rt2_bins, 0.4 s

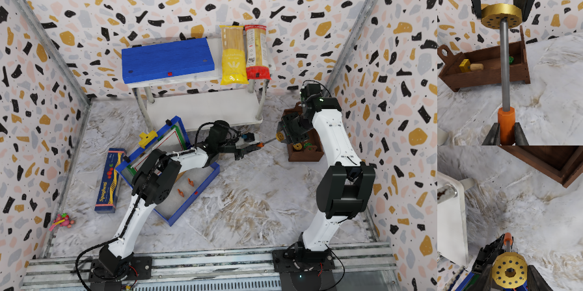R 391 -267 175, 25 32 -91, -88 -32 -36, 36. L 407 -192 87, 9 -97 -24, -97 -3 -22, 15. Camera -121 -12 949, 53 -3 -85, -5 -100 0

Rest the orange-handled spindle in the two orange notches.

0 128 127 128 128 127 128 255 127 128 128 128 127 128 255
